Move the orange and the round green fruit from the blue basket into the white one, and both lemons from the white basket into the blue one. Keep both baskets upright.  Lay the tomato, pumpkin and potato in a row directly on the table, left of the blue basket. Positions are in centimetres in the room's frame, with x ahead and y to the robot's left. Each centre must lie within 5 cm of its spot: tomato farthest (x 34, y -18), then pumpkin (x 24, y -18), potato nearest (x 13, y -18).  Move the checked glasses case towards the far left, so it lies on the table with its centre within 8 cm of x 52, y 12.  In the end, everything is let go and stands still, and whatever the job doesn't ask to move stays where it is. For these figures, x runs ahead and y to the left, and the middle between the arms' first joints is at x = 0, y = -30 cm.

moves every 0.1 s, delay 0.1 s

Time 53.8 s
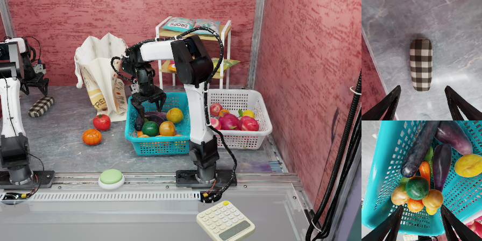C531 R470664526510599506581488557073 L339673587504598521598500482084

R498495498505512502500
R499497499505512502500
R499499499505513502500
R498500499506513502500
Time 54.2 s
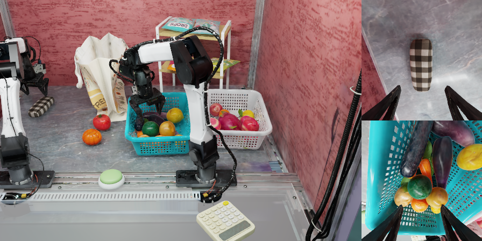C531 R469665524512599506587487548073 L339673587504598521598500482084

R498498501506511502500
R498496502505507502500
R499494504504505503500
R500494504504503502500
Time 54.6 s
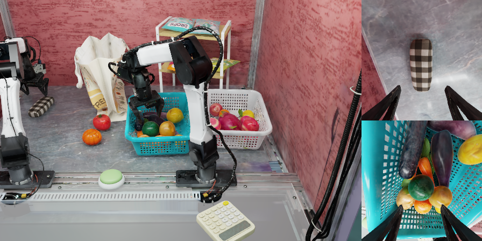C531 R468667523512599506591486540073 L339673587504598521598500482084

R500494503504502502500
R500494503503501502500
R500494503503500502500
R500495502
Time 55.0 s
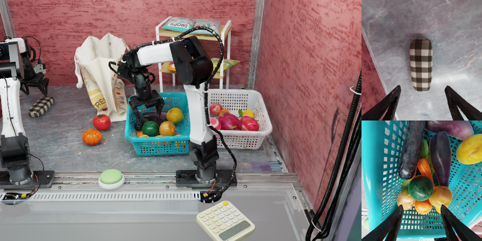C531 R468666523512599508592486538073 L339673587504598521598500482084

R500497502
hold
hold
hold
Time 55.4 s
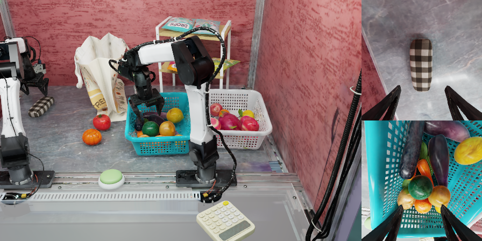C531 R468665523511599509592487537073 L339673587504598521598500482084

R502492513507502501500
R503483525515504503500
R503474535521505504500
R503468542525506506500
R503467545527507506500
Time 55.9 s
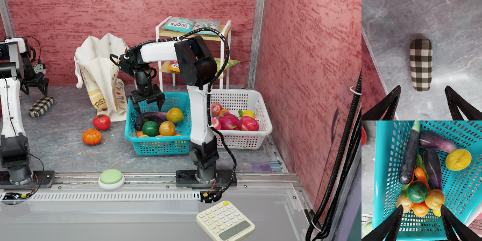C531 R469661529509597521593484534073 L339673587504598521598500482084

R502467547528507506500
R501466548528507506495
R501466548529507506495
R502466549529507506490
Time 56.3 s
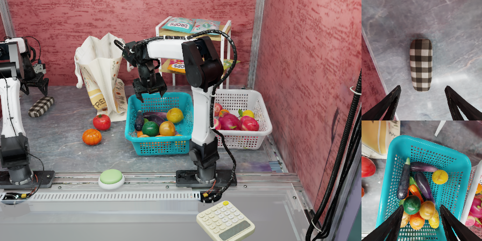C531 R470652540506590544595482524070 L339673587504598521598500482084

R502465549529507506490
R501463551530507506490
R500462552531507507490
R499463552532507507492
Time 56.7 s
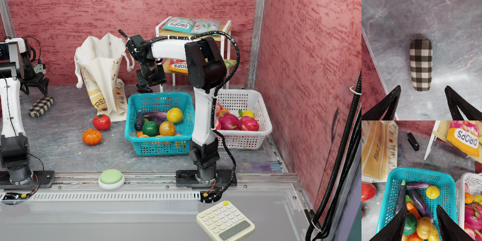C531 R472645552506577564597481513056 L339673587504598521598500482084

R499462553532507507500
R498462552532506508500
R497463552532506508500
R496469550530506507500
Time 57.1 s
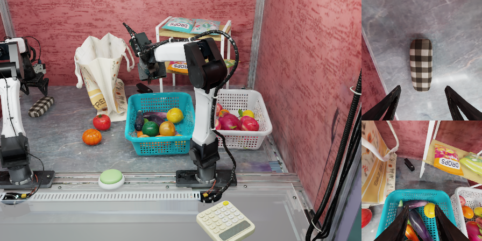C531 R473638565507559581599484503050 L339673587504598521598500482084

R495473549529506507500
R494477548528505507500
R495477545527505507500
R496477534522504506500
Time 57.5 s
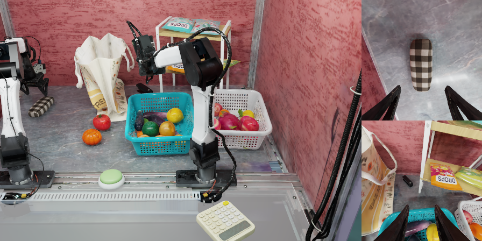C531 R472635577510540591599487495050 L339673587504598521598500482084

R496477530521504506500
R497479527520503506500
R498483527519503506500
R499487522514503505500
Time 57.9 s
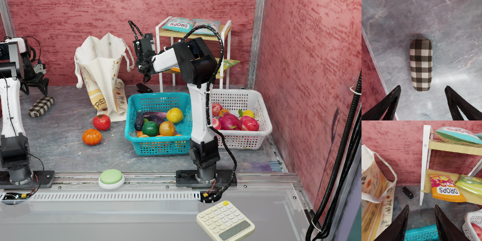C531 R471632585511526596599491491050 L339673587504598521598500482084

R499487519513502505500
R498485516513502505500
R498485517513502504500
R498488517512502504500
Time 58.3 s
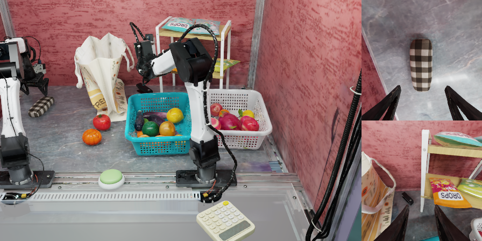C531 R471632589513519597599494488050 L339673587504598521598500482084

R499488516512502504500
R499486516512502504500
R499484514511501505500
R498484511510501504500
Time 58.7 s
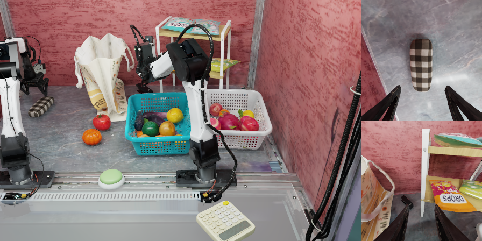C531 R471633592514514598599494487050 L339673587504598521598500482084

R498483509509501504500
R498484508508500504500
R498485507507500504500
R498486507506500504500
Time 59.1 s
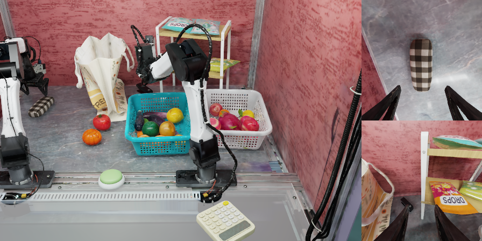C531 R471633593515512598599496486050 L339673587504598521598500482084

R498487506506500503500
R498490504504500502500
R499494502
R499497501
